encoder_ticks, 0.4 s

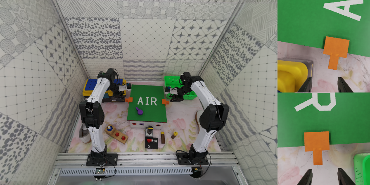R joints 6 108 103 -76 -25 -77, 382 -196 184, 10 44 -89, 99 -11 6, 41. L joints -7 114 112 -77 26 77, 408 183 190, 11 -47 -88, -99 -9 -8, 40. Camera -132 80 886, 63 -2 -77, -1 -100 2
2115,3279,3224,1187,1763,1171,41,1971,3343,3322,1177,2343,2919,40

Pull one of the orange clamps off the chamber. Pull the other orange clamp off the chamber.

2120,3287,3236,1137,1768,1147,40,1947,3424,3437,1046,2325,3013,40
